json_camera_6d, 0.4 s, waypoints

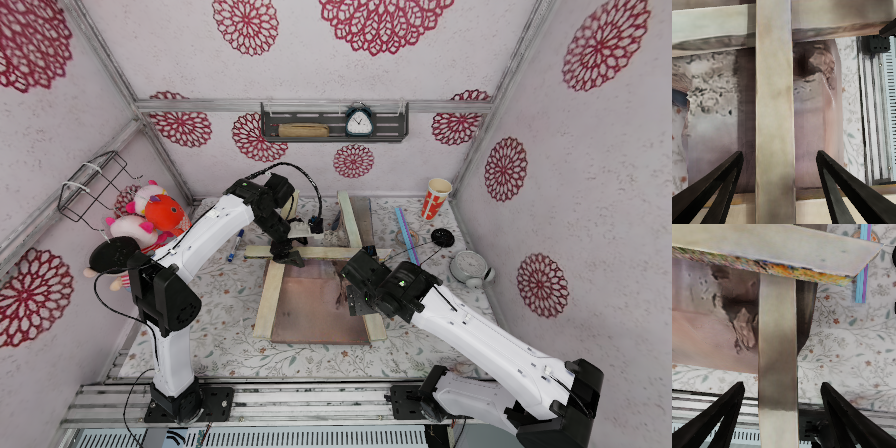R 89 184 630, -2 29 96, 99 -11 5, 81. L -97 82 714, 47 62 62, -5 73 -68, 75. Camera 796, 0 -64 -77
{"right": {"position": [0.089, 0.184, 0.630], "rotation": [-0.119, -0.951, 0.284, 0.993, -0.109, 0.051], "gripper": 0.081}, "left": {"position": [-0.097, 0.082, 0.714], "rotation": [0.879, -0.291, -0.377, -0.052, 0.728, -0.684], "gripper": 0.075}}

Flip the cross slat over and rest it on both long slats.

{"right": {"position": [0.081, 0.186, 0.652], "rotation": [-0.116, -0.957, 0.267, 0.992, -0.099, 0.076], "gripper": 0.080}, "left": {"position": [-0.087, 0.080, 0.722], "rotation": [0.874, -0.299, -0.384, -0.027, 0.759, -0.651], "gripper": 0.075}}
